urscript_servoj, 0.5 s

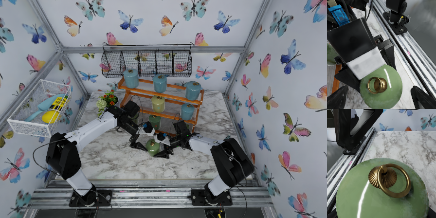R joints 28 91 42 -4 -62 -46, 213 -18 121, -16 92 -36, 99 15 -5, 75. L joints -33 99 83 -61 51 74, 221 7 190, -31 -72 -62, -92 39 1, 89. Camera -122 -59 872, 63 -1 -78, -1 -100 0
servoj([0.4968, 1.5804, 0.7330, -0.0618, -1.0794, -0.7976]) # right
rq_move(41) # right
servoj([-0.5803, 1.7258, 1.4403, -1.0731, 0.8901, 1.2913]) # left
rq_move(0) # left

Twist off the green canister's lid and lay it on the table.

servoj([0.5006, 1.5547, 0.7301, -0.0592, -1.1173, -0.7909]) # right
rq_move(159) # right
servoj([-0.6167, 1.7667, 1.4431, -1.0685, 0.8932, 1.3255]) # left
